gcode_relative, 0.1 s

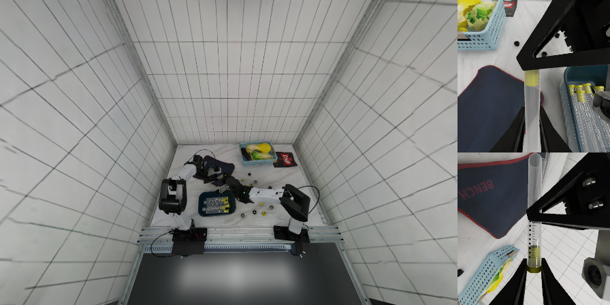R 325 92 151, 85 39 -36, 7 58 81, 21. L 322 151 114, 6 -76 -65, -100 -8 0, 18. Camera -126 69 923, 64 0 -76, -1 -100 0

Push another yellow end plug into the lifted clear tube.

T1 G91 G1 X0.1 Y-0.3 Z0.8 A-0.1 B-0.3 C-0.2 S53.6
T2 G91 G1 X0.0 Y0.0 Z0.0 A0.0 B0.0 C0.0 S4.9
